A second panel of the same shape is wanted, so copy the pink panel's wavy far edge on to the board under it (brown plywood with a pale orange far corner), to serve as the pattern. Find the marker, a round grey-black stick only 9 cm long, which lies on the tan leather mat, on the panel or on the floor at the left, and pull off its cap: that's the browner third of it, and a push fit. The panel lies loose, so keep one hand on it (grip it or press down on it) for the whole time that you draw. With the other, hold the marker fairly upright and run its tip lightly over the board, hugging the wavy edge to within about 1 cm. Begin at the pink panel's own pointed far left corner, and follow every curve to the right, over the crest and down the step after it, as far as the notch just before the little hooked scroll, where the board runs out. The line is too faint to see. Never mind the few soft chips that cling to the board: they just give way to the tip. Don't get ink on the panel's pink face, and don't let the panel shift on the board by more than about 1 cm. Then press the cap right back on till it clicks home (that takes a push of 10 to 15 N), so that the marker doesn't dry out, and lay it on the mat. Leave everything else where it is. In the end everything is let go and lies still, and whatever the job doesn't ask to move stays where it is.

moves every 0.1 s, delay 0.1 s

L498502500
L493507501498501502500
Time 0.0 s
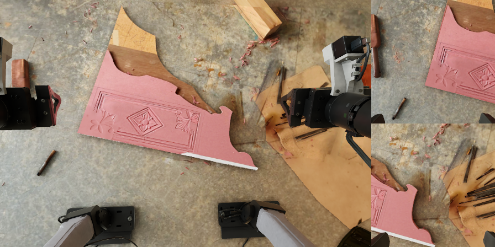C577 R576597287496588548600501506092 L436599285496589546600502506092

L486516501496503504500
L477526501494506507500
L467536500491508509500
L461542498489511510500
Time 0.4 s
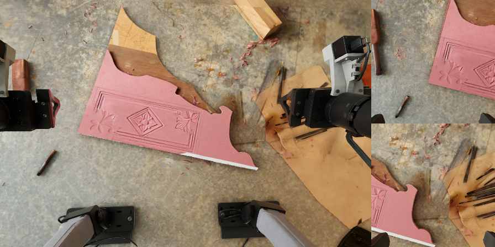C577 R576597287496588548600501506092 L431606284495591540600504503092

L457547495488514511500
L455551489487516511500
L455555482486519510500
L456556476486520508500
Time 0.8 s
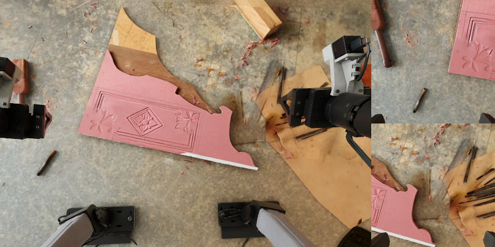C577 R576597287496588548600501506092 L418623279492596526599511493092

L459557471486522506500
L464556466486523504500
L471554463486523502500
L477550461487523500500
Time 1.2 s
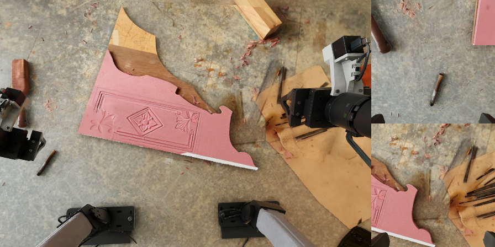C577 R576597287496588548600501506092 L407642267494599512597509476092

L483545461489522499500
L488539463490520498500
L493533468492518497500
L497525474493515497500
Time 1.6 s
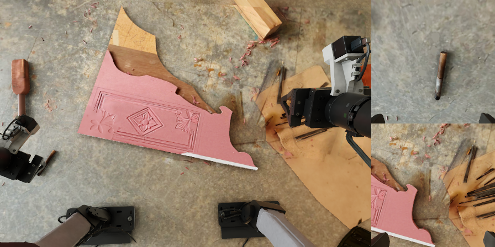C577 R576597287496588548600501506092 L403655256497600503592504460092

L500517481495511497500
L502509488497508497500
L503505492497505497500
L504504492497504497500
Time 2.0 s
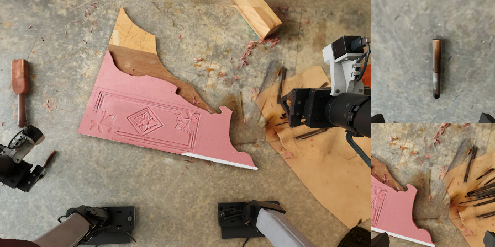C577 R576597287496588548600501506092 L402658253497600502589504454092

L505504492497503497500
L505504492497502497500
L506504492497501496500
L505503492497501497500
